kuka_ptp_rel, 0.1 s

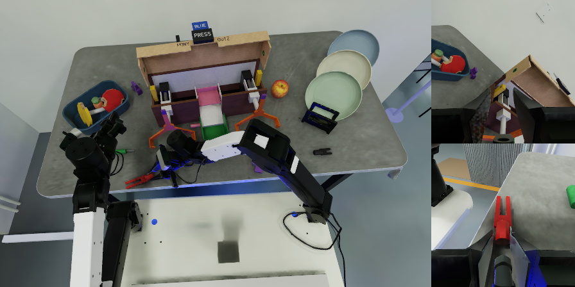R joints 64 134 81 15 -38 -26, 160 251 14, -28 84 -47, 95 32 0, 21. L joints 4 21 31 -19 2 -46, 246 310 261, 98 4 -18, 16 -70 70, 31. Camera -150 31 819, 47 -1 -88, -5 -100 -1

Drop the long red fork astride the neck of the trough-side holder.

R: PTP_REL {A1 0.01, A2 0.01, A3 0.01, A4 0.02, A5 0.06, A6 0.02}
R: GRIP(0.0)
